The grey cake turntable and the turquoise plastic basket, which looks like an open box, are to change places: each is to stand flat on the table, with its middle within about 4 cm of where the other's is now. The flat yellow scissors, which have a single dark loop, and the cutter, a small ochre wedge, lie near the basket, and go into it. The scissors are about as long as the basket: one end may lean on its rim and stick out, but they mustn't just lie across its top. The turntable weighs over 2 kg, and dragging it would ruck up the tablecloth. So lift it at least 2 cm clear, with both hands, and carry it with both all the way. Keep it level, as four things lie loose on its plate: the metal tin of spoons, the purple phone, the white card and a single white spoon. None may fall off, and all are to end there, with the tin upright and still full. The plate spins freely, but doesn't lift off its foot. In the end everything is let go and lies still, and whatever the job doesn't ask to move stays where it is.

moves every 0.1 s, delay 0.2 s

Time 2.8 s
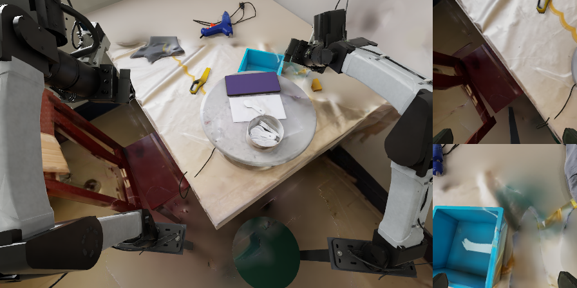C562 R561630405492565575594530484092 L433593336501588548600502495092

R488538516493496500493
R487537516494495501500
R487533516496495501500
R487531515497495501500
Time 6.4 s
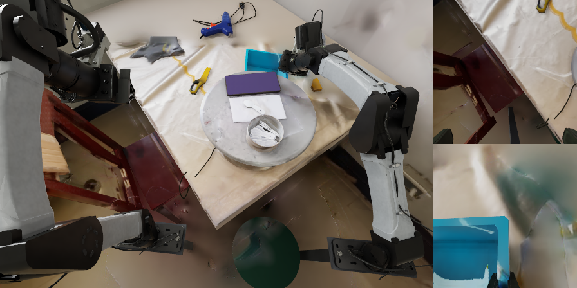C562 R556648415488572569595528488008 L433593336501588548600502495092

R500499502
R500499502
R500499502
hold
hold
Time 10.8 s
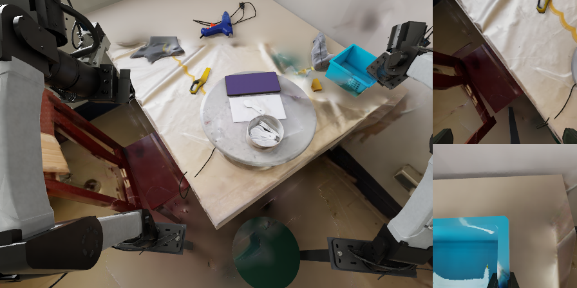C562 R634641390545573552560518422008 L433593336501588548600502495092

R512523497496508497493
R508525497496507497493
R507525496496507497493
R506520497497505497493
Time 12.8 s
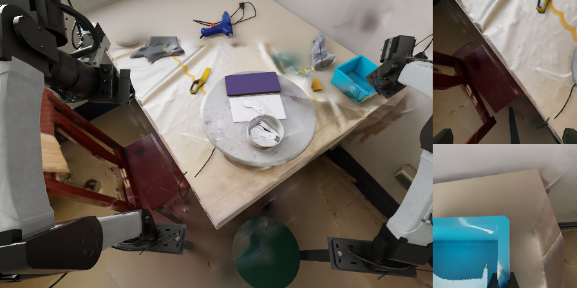C562 R642652389554573542549514414008 L433593336501588548600502495092

R500504498
R500504498
R500504498
R500504498
R500504498498500500539 L506506502500499493500
R499504498498500500539 L512512503501498486500
R493491495500499502525 L519517505501498479500
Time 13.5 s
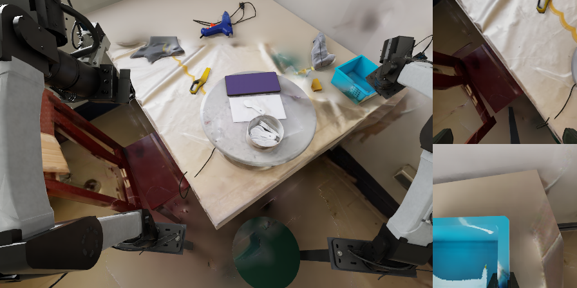C562 R642653389555572542549513414014 L433593336501588548600502495092

R487474493503498503500 L522516503502497475500
R479463488508496507540 L525513502503496473500
R470451488514493511540 L526512502504496472500
R461449490519490516522 L527512502503496471500
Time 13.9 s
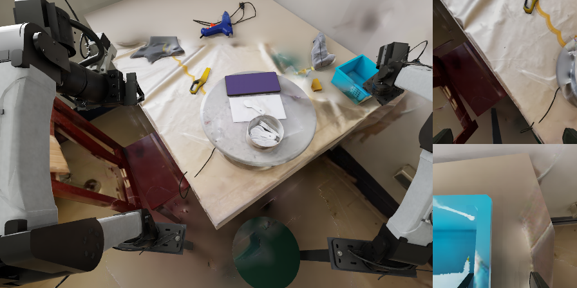C562 R641658384554576536549507413055 L437600339515587547599485497092

R456452492522489519500 L527512501502497471500
R452459491522488522500 L527512501502497470500
R450466489521487524500 L527511501502497470500
R449468489521486525500 L527510501502497470500
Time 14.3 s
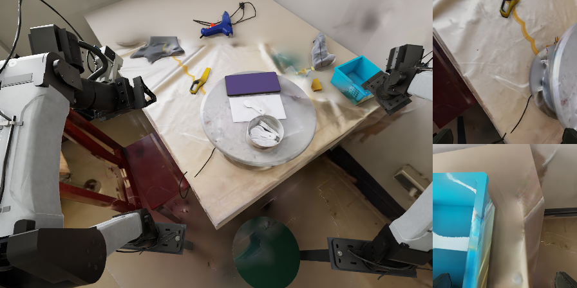C562 R633651376542578547553521418087 L444607341534579551592460501092

R450467488521486525500 L527509500501497470500
R451465487521486525500 L526509500501497470500
R451465486521486525500 L525510499500497469500
R450465485521485526500 L525510498499497469500
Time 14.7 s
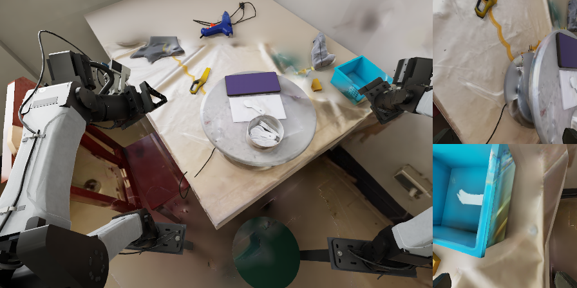C562 R620649369520576562555544429087 L450614343551566556578438501092

R451467484520485526500 L526511497497497469500
R453467483519485526500 L526511496496498469500
R454467481518486526500 L526512495495499469500
R454466480518485526500 L527514494494500468500
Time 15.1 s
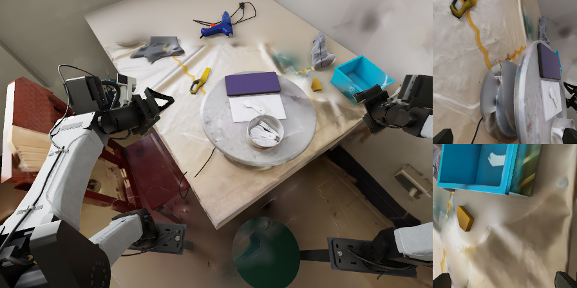C562 R607646362496567574551565444087 L456619346563547562560420500092

R453466479518485526500 L527515493492500468500
R453467478518485526500 L526520493489501468500
R453469476517484526500 L525526495485501468500
R452471475515483526500 L522528496483501469500
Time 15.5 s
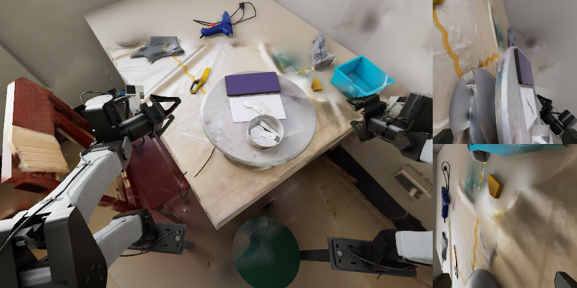C562 R596643355475551582540583461087 L463622348572522566537408490092

R453472474514483525500 L520529497482500471500
R463475481509486519500 L511523499482499479500
R464477481508486518500 L504517500483498486500
R467475483510487516500 L500504501491498493500
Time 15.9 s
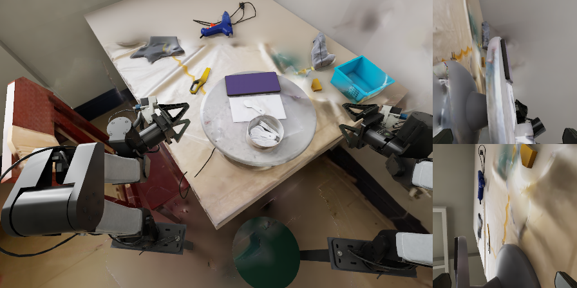C562 R586639348458531585525594478087 L470628347577502564510401491092

R467479483508487516500 L500500501496499496500
R473488486503489513500 L501501500498499498500
R477491488502490512500
R479489489503490510500
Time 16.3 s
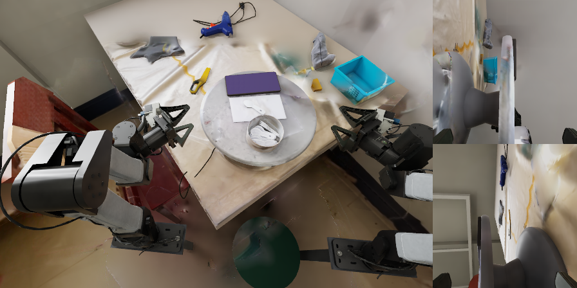C562 R578635344448515584514599490087 L471630348576502565502400501092

R480490490503490509500
R481490491503491508500
R482490491503491507500
R482490491502491507500
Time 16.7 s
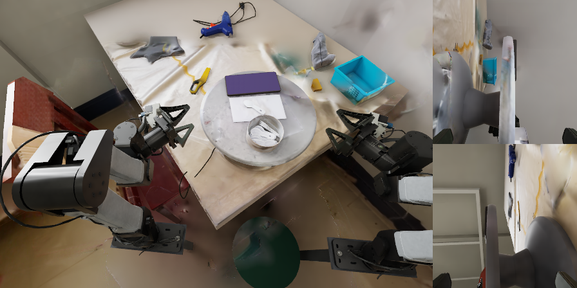C562 R575634341444508582506600494087 L471631348576502565501400502092

R483490491503491507500
R484490493503492506500
R487492494501493505500
R489491496501493503500
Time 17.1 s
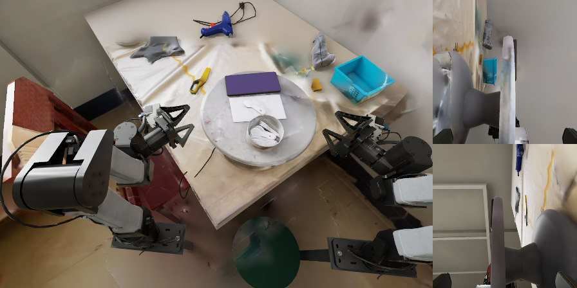C562 R572633339441503581501600497087 L471631348576502565501400502092

R491489497502494502500
R491489497503494502500
R491489497503494502500
R492490498503495501500
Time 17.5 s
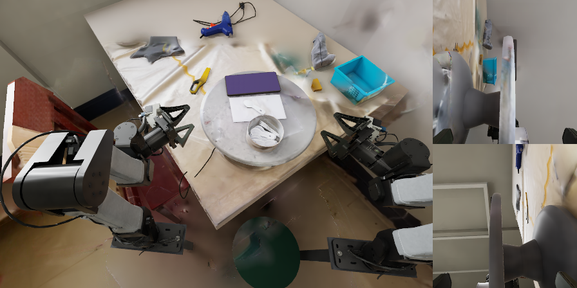C562 R571634339440503580499600496087 L471631348576502565501400502092

R495492499502497500500
R497492501
R499492502
R500493502
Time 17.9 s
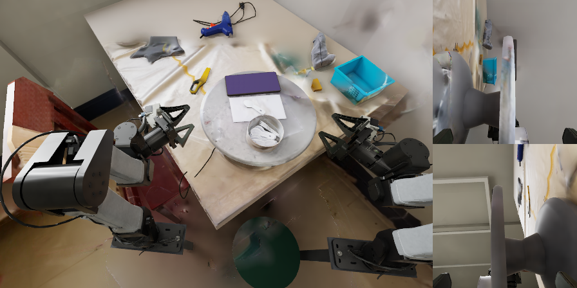C562 R569633337437502577498600496087 L471631348576502565501400502092

R501496502
R501497501
hold
hold
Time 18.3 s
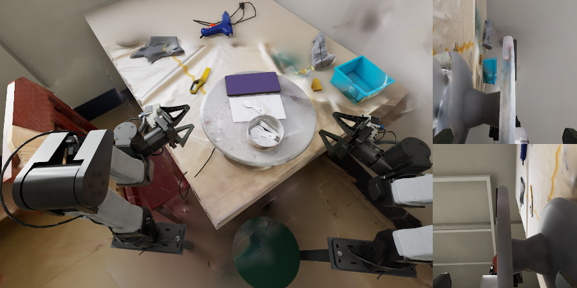C562 R569632338436501577498600497087 L471631348576502565501400502092

hold
hold
R493500508 L509499505
R485499514 L518498510
R481501518 L522497514
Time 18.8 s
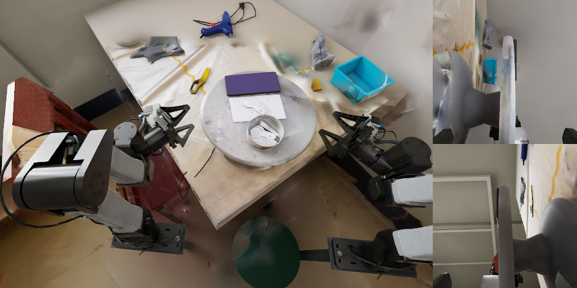C562 R569631338436501577498600498087 L471631348576502565501400502092

R485507518498503500500 L518494518
R490510517497504500500 L514493518502497500500
R493510515497505500500 L511494517501497500500
R495509513497505500500 L508494515501497500500
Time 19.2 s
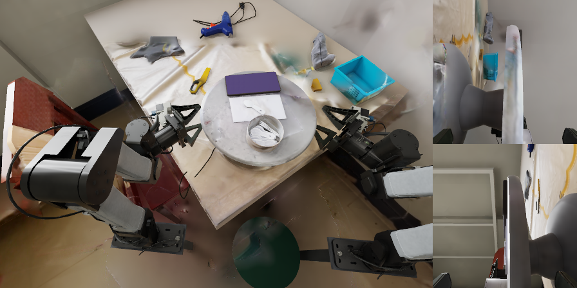C562 R561629341433498574498600501087 L479631349578503563501400503092

R496510511496504500500 L507494513502497500500
R499510508496504500500 L504494511502498500500
R499510508497504500500 L505494511
R498511508497503500500 L506493511
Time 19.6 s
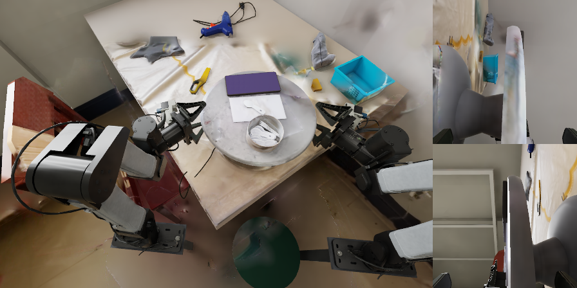C562 R558628344434498575498600501087 L482632351577504564502400504092

R497510509497503500500 L508494511
R498509508497503500500 L506495511
R499509506497503500500 L503494510
R502511505497503500500 L501494509
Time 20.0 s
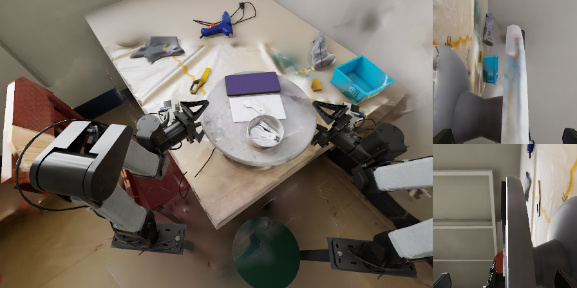C562 R556629345434499575498600500087 L484632352577504564502400504092

R502511504497503500500 L500494508
R503511504497502500500 L501494507
R502509504497502500500 L501494507
R502509503497502500500 L501494507
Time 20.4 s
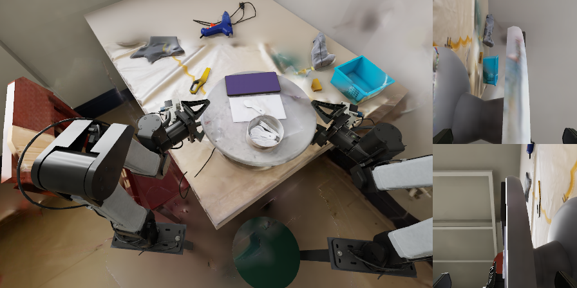C562 R555629346434499575498600500087 L485632353577504564502400504092

R502506503498502500460 L500495505502499500460
R502504502499502500460 L500498503501499500460
R501503501499501500460 L500499501500500500460
R500501500500500500460 L500499501500500500460
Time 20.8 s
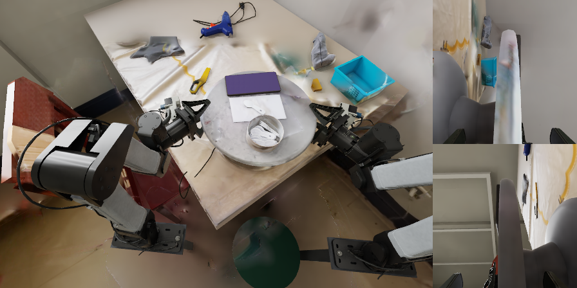C562 R556631347436500576498600498058 L485630354576503565502400502062

R500500500500500500463 L500499500500500500460
R500498499501500500482 L500499500500500500478
R500497499501500500484 L500497500500500499483
R500497499500500500484 L500497500500500499483
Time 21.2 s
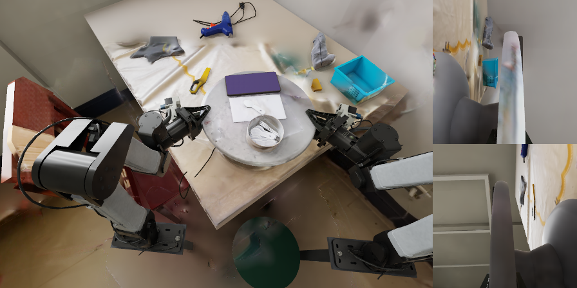C562 R556632347436501577499600497017 L485631355576504565503400503017

R500497499500500500484 L500497500500500499483
R500497499 L500497500
R500497499 L500497500
R500497499 L500497500
R500497499 L500497500
R500497499 L500497500
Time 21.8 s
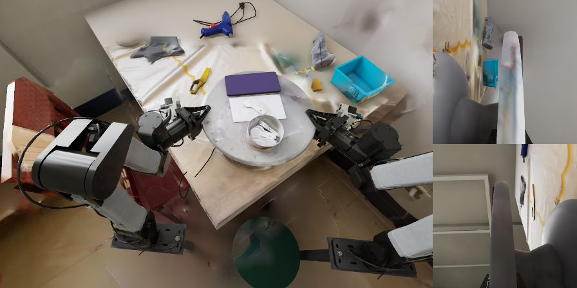C562 R556632347436502577499600497017 L485631355576504565503400502017

R500497499 L500498500
R500498499 L500498500
R500498499 L500498500
R500491499502499501490 L500491500501500499490
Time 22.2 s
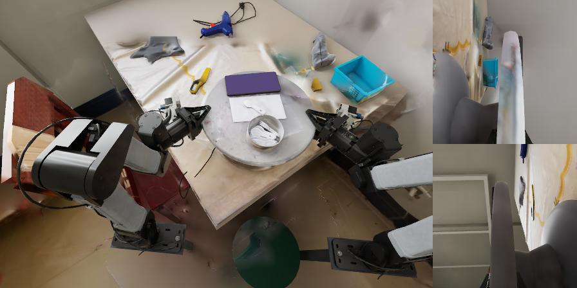C562 R556632347437502577500600497017 L485631355576504565503400502017

R500485499 L500485500502500499490
R500476500504500501490 L500476500503500499490
R500468501506499501490 L500468500505500498490
R500461502508499501490 L499461501507500498490
R499454503510499501490 L499455503509500498490
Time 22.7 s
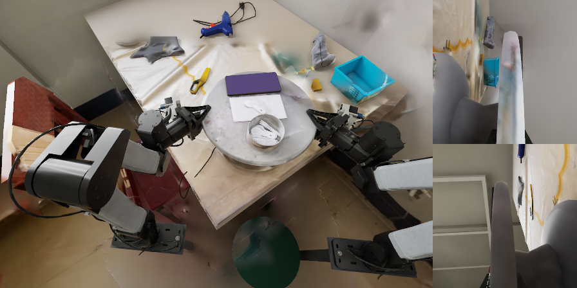C562 R556631347437504577500600495017 L485630354576506565503400505017

R499449505511499501490 L500449504511500497490
R499444507513499501490 L500444505512500497490
R499446508515499501490 L499446506514500497490
R499448508517499501490 L499449506516499497490
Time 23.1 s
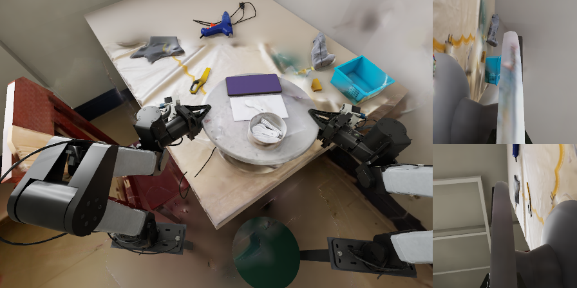C562 R557629345437509577500599488017 L485628353576511564504401512017

R499450509518499500490 L499451507517499497490
R499450509518499500490 L499451507517499497490
R499450509518499500490 L499451507518499497490
R499450509518499500490 L499451507518500497490
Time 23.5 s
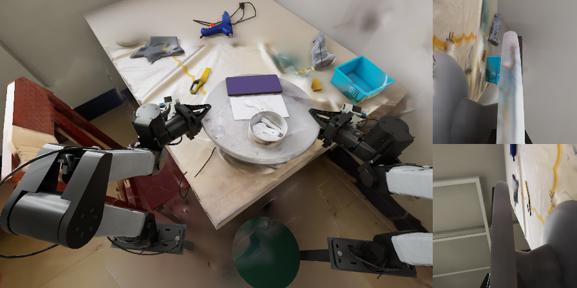C562 R557628345437511577499599485017 L486627352576513564505401514017

R498452509518499500490 L499453507517500497490
R498458507516499500490 L500460506515500497490
R498472504511499499490 L500474503510500499490
R499490501504499499490 L500491501504500500490
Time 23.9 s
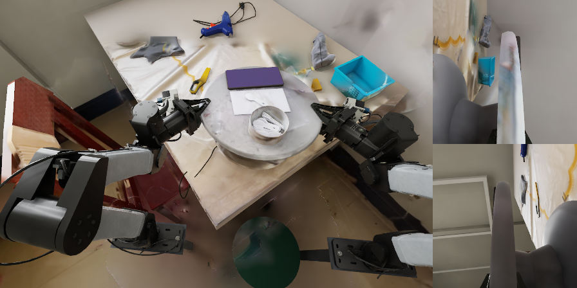C562 R556621346437503577498600494017 L485620354576505565502400505017

R499503500 L500503500
R499506500 L500507500
R499506500 L500507500
R500506509 L502507509497500500490
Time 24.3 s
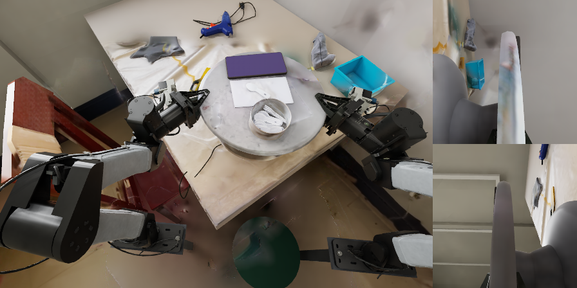C562 R556615347437497577499600503017 L485613355576499565501400497017

R502505518497499500490 L504506518496500501490
R503505531496499500490 L506506531496501501490
R505503538496499500490 L508504539496501500490
R506502542 L509503543497501500490
R506502542 L509503543
R506503542 L509503543
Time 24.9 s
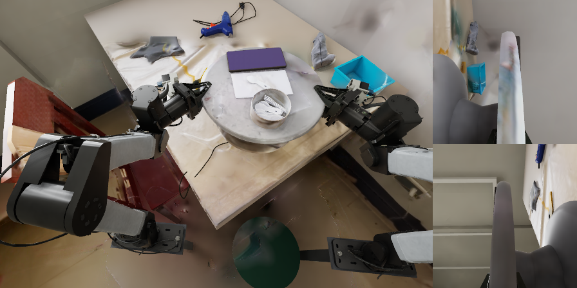C562 R558615357437500577499600499017 L487614364576502565502400501017

R506504542 L509505543
R506504542 L509505543
R505503542 L509505542
R505503542 L508504542
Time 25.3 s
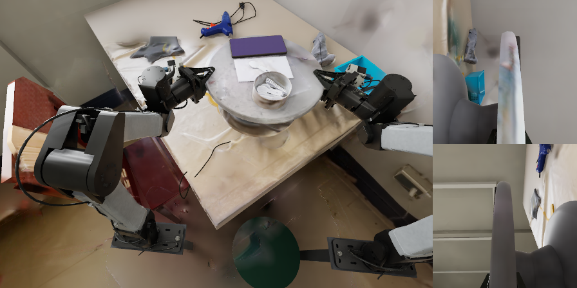C562 R560615369437500578499600499017 L489614377576502565502400501017

R506502542 L509503542
R506501542 L509502542
R506500542 L509502542
R506500542 L509501542
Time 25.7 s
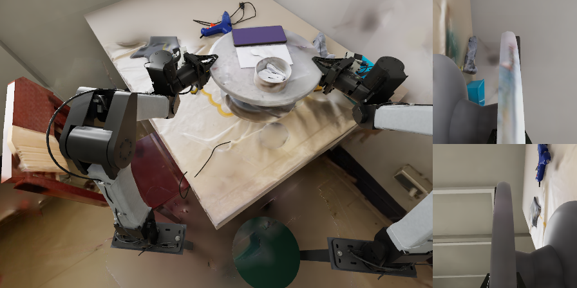C562 R563615385437501577499600498017 L492614393576503565502400502017

R506499542 L509501542
R506498541 L509500541
R506497541 L509499541
R507497541 L508498541
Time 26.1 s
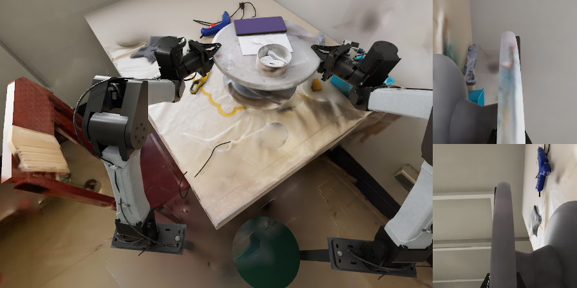C562 R565616400437502577498600497017 L494615407576503565502400503017

R507496540 L508498540
R505501533 L507503533
R503506526 L506509526
R502514515 L504516515
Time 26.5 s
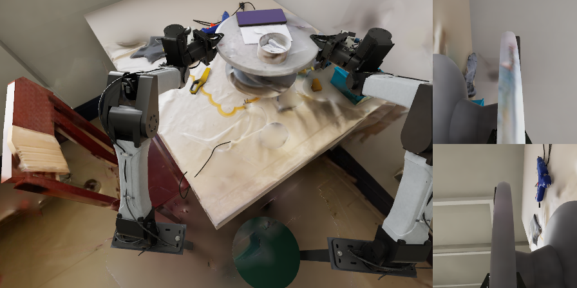C562 R568617413437502577498600496017 L496616421576504565502400504017

R501520508 L502522508
R500520503 L501522503
R499517501 L501519501
R499514500500499500490 L501517500500500500490
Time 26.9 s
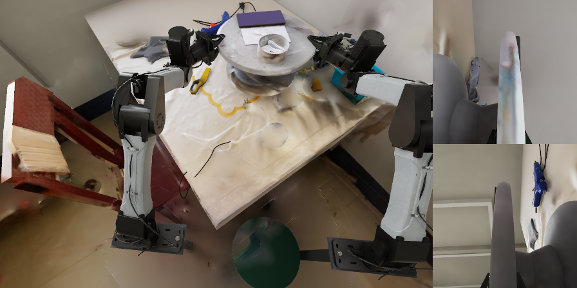C562 R568623418437502577498600496017 L497622426576504565502400503017

R499515499 L501517499
R499512499 L500514498
R499516498 L500518498
R500519498 L500520498
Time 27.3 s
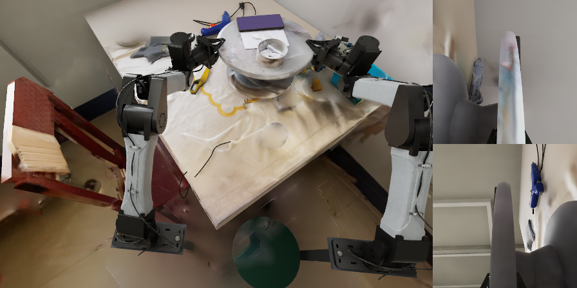C562 R569627419437501578499600498017 L497626427576502565502400502017

R499520498 L500522498497500501490
R499519498497499501490 L500521497496500501490
R499519497497499501490 L500521497497500501490
R499519497 L500521497497500501490
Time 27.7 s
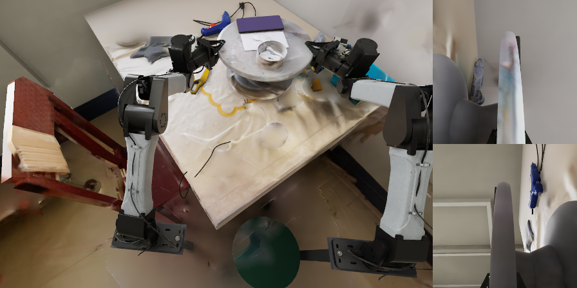C562 R569628419437500578499600499017 L498627427576502565501400501017

R499519497 L500522496497500500490
R499521497497499501490 L500523496497500500490
R500519497497499501490 L500522496496500501490
R499518496496499501490 L500520496495500501490
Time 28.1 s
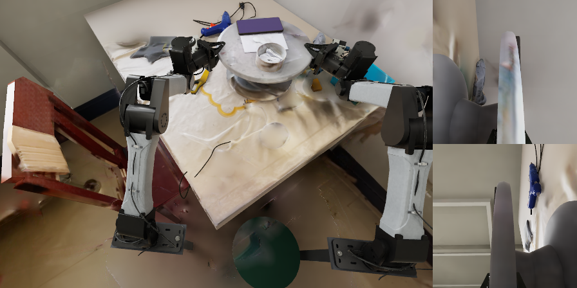C562 R569631419437499577499600500017 L498629427576501565502400500017

R499515496496499501490 L500518496496500501490
R499514496496499501490 L500517496496500501490
R499514496496499501490 L500517496496500501490
R499514496496499501490 L500517496496500501490
R499514496496499501490 L500516496496500501490
R499514497496500501490 L500516496496501501490
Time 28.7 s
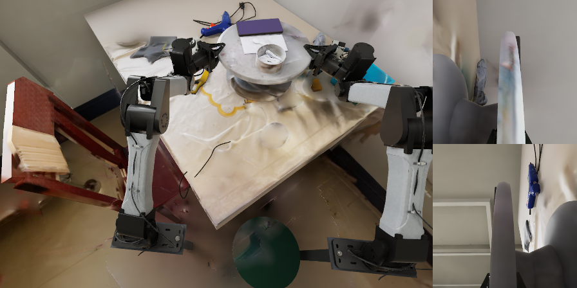C562 R569632420437499577499600500017 L497631427576501565502400500017

R499514497496500501490 L500515497496501501490
R499514497496500501490 L500515497496500501490
R500513498496500500490 L500515497496500501490
R500513498495500500490 L500515497496500501490
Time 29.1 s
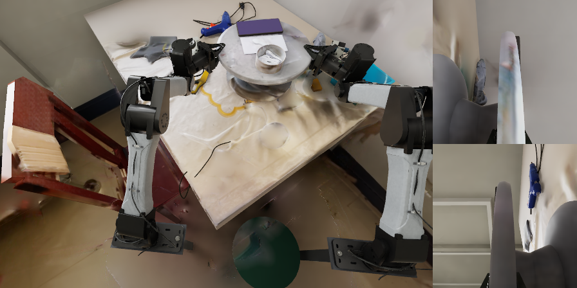C562 R569632419437498577498600501017 L497631427576501565501400500017

R500512498496500500490 L500514498496500501490
R500512499496500500490 L500514499496501501490
R500512499496500500490 L501513499496501501490
R500511499496500500490 L501513499496501501490
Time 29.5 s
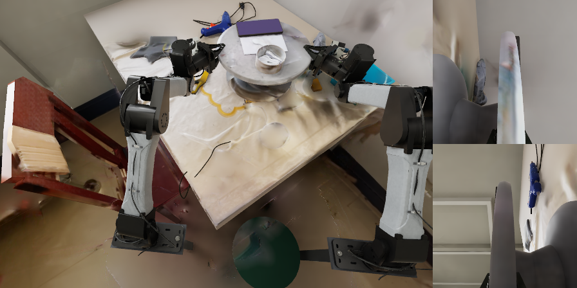C562 R569632419436498577498600501017 L497631426576501565501400500017

R500508499496500500540 L501509499497501501540
R500504499496500500540 L501505499497501501540
R501504500497501500540 L500504500497500501540
R503504502498503500536 L500500501499500500535
R516507496498503500529 L487499496500499500528
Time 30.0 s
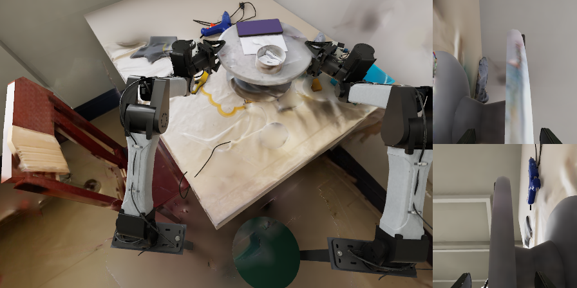C562 R568631418434499575498600499057 L498632426576503565502400502058

R528509490497504500512 L475499492500499500511
R536507484498503499500 L464497490
R544503483498504498500 L458496490
R542497482500501491462 L458497489
